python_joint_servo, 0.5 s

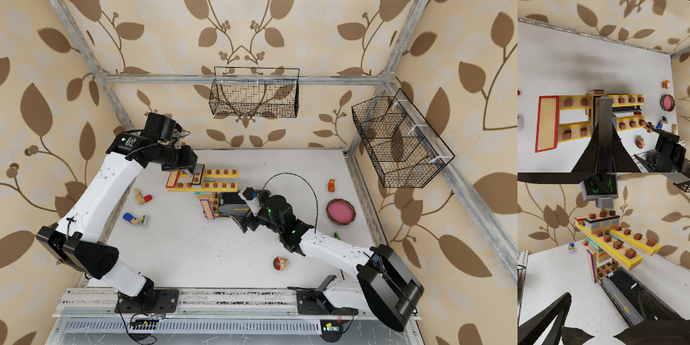R joints 43 73 34 22 -13 -4, 268 -8 204, 53 79 -29, 83 -56 -1, 93. L joints -19 93 107 -68 5 -24, 376 162 314, 52 -26 -81, -1 -95 30, 11. Camera -112 -76 867, 63 1 -78, 1 -100 0
right.servo_j([0.753, 1.269, 0.589, 0.377, -0.219, -0.071])
right.gripper.move(0.093)
left.servo_j([-0.332, 1.632, 1.864, -1.185, 0.090, -0.423])
left.gripper.move(0.011)

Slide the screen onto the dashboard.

right.gripper.move(0.094)
left.servo_j([-0.334, 1.629, 1.844, -1.181, 0.087, -0.440])
left.gripper.move(0.000)
